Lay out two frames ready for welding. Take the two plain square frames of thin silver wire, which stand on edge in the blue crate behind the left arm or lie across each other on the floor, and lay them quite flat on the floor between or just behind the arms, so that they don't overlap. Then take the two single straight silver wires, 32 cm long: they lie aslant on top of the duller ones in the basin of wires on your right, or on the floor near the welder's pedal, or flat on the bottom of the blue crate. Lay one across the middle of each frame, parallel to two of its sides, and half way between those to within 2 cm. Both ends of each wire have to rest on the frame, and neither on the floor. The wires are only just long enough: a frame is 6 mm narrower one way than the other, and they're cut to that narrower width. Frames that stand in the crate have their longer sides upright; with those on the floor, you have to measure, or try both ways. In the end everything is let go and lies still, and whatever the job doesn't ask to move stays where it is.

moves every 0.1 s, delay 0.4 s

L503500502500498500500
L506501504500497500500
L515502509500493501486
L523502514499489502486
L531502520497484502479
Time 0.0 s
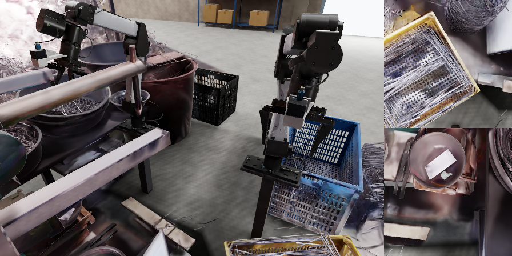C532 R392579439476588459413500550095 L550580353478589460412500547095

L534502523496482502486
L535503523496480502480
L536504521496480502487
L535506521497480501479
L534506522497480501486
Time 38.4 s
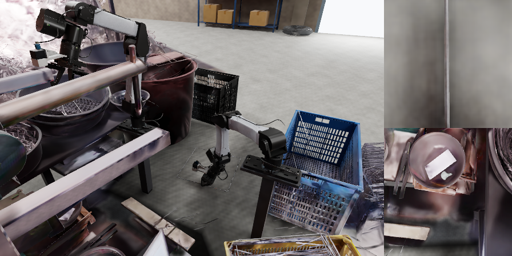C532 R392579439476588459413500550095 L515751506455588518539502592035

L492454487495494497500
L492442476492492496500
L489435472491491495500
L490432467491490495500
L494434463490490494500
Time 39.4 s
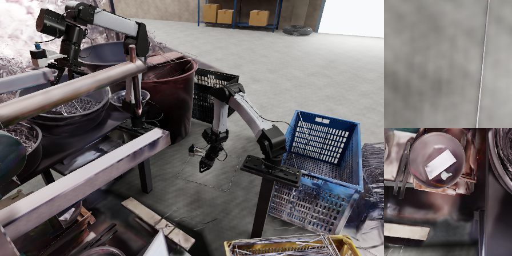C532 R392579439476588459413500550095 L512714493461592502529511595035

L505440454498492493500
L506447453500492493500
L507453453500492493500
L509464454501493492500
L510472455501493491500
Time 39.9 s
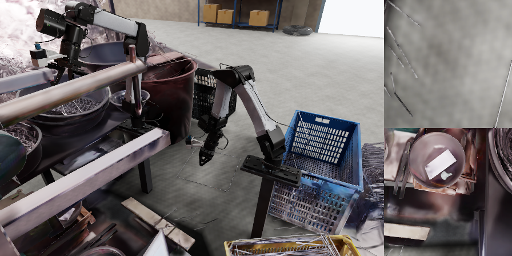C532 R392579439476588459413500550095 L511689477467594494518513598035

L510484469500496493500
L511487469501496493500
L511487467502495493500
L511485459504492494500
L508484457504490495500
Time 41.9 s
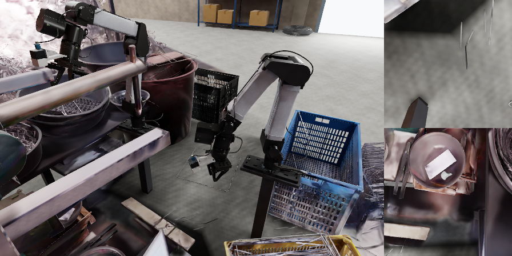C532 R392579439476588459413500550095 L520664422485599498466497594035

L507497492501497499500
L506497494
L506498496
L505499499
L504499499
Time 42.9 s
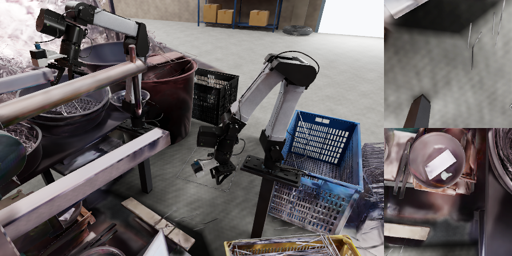C532 R392579439476588459413500550095 L522664418485599497461497592035

hold
hold
hold
hold
L501500497500498500500
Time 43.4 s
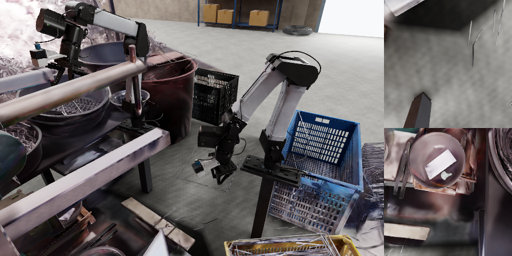C532 R392579439476588459413500550095 L523663418486599498461497592035

L502500493501496500500
L508499484501492499500
L513499478501488498500
L520499472501485497500
L524500469501483496500
L528501469501482496500
L530501470502482496500
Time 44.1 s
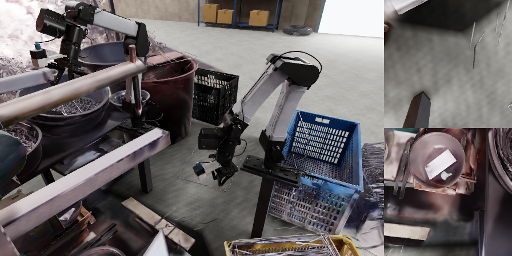C532 R392579439476588459413500550095 L525663413486599497453496588035

L531501473502482496500
L532500474501482496500
L534500476501482496500
L535500477500481497500
L537500479500481496500
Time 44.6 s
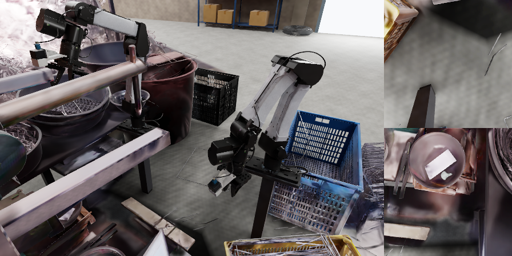C532 R392579439476588459413500550095 L535662399491599495429497570035

L538500481500481496500
L538499482500480496500
L540499483500480495500
L541498485500480495500
L541497486500480495500
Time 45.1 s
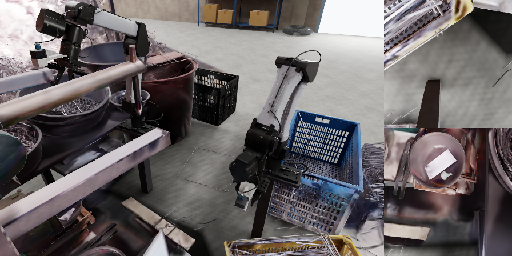C532 R392579439476588459413500550095 L548662388494600493410498544035

L541495486499480495500
L540494485499480495500
L541492485498479496500
L542491486498479496500
L544491492498479496500
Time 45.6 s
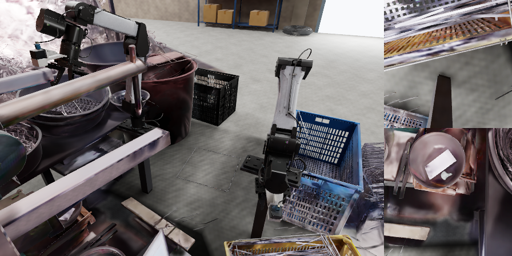C532 R392579439476588459413500550095 L564662382501600493401502512035

L543492495498479496500
L543492500498479496500
L543491501497479496500
L543490504497479496500
L543489507496479495500
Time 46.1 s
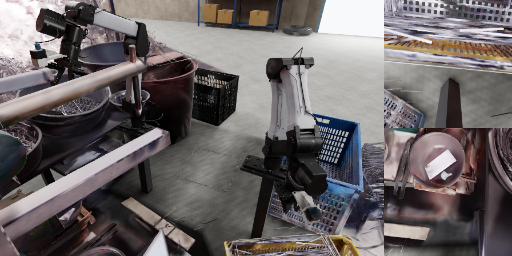C532 R392579439476588459413500550095 L583659379507600493403505475035

L542490511496479495500
L540491515496479495500
L538492519497480495500
L536493522497480495500
L534494525498480495500
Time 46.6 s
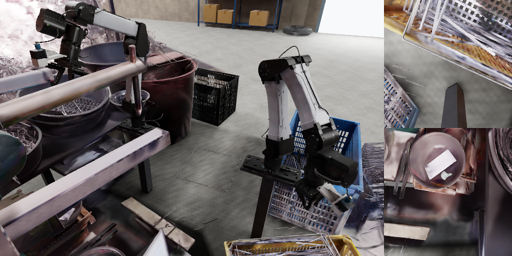C532 R392579439476588459413500550095 L598657384511599493415506447035

L532496528498480495500
L530497530499480495500
L529497531499480494500
L526498533500481494500
L525498534500481494500
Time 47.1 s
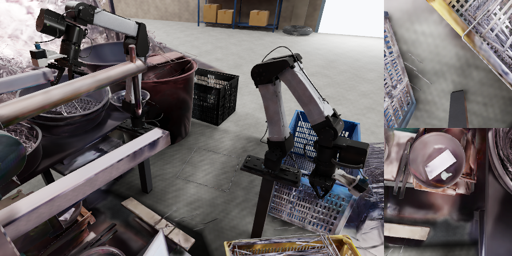C532 R392579439476588459413500550095 L611656395517598495437507422035

L524498536501481495500
L524498536501481495500
L524498537502482495500
L526496537502482495500
L528494538502482494500
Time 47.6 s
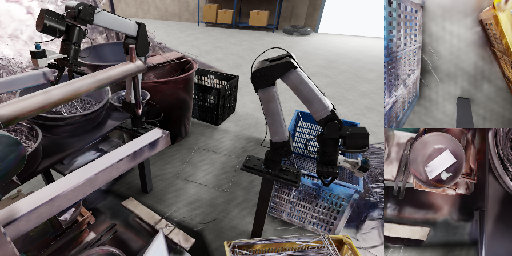C532 R392579439476588459413500550095 L620655409522598500465508407035

L530492539502482493500
L529492540503482493500
L528492541503482494500
L528492542503482495500
L527492544503482495500
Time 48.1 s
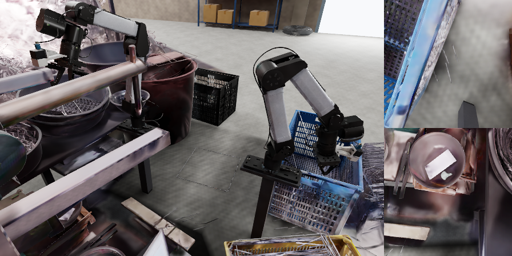C532 R392579439476588459413500550095 L625655425522597507493509401035

L526492545503482495500
L524493545503482495500
L523493545503481495500
L522494546503481495500
L521494547503481496500
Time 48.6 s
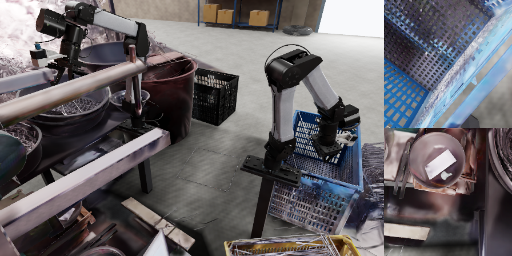C532 R392579439476588459413500550095 L633654443521597515520511403035

L521495548503481496500
L520495548503481496500
L519496548503481496500
L518496549503480496500
L517497548503481496500
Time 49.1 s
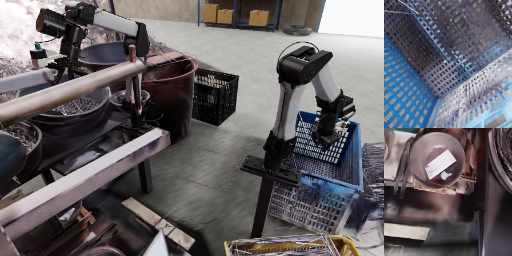C532 R392579439476588459413500550095 L638653458519596520541511409035

L516498548503481496500
L514499548503481496500
L513499547503481497500
L512500548503481497500
L511500548503481497500
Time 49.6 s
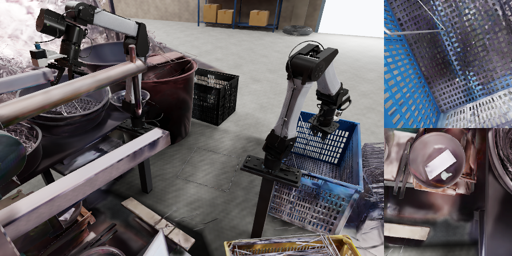C532 R392579439476588459413500550095 L643652476517595526561511421035

L510501547503482497500
L509502547503482497500
L509503547503482496500
L508503546503482496500
L507504547504482496500
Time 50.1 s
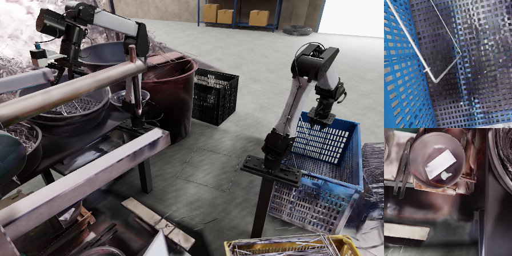C532 R392579439476588459413500550095 L648652496514594532578509438035

L507504547504483496500
L508504546504483496500
L507504546504483496500
L506504544504484496500
L504505532504488497500
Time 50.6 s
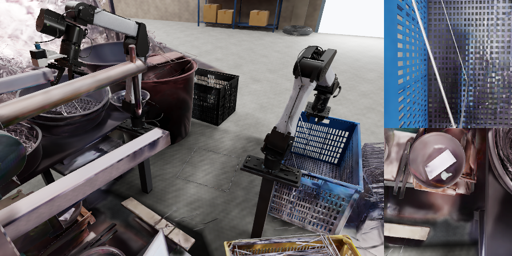C532 R392579439476588459413500550095 L651652511513592537588506453035

L502508528503489497500
L503510525503490497500
L505510527504490497500
L503508521503492498500
L503509518503493498500
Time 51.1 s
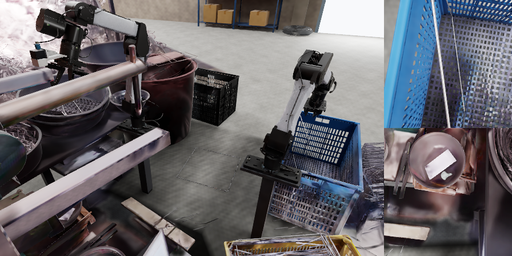C532 R392579439476588459413500550095 L653652525511590542595503468035

L503510515503494498500
L503511515503495499500
L503512514504495499500
L504510515504496499500
L504509513504496498500
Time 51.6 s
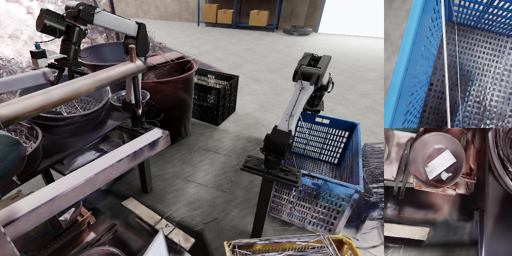C532 R392579439476588459413500550095 L654655531511589544597501474035

L504510512504497498500
L503510511504497498500
L503509510503497499500
L502509508503497500500
L501510506502497500500
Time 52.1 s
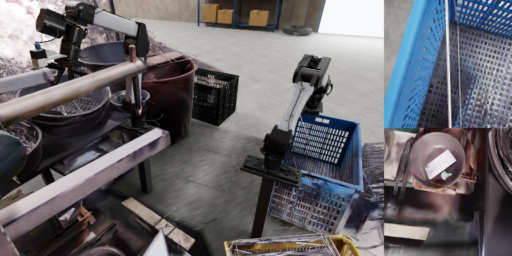C532 R392579439476588459413500550095 L653658532510589544597501476035

L501508507502497500500
L502507507503497499500
L502506506502498500500
L502501505
L502498504
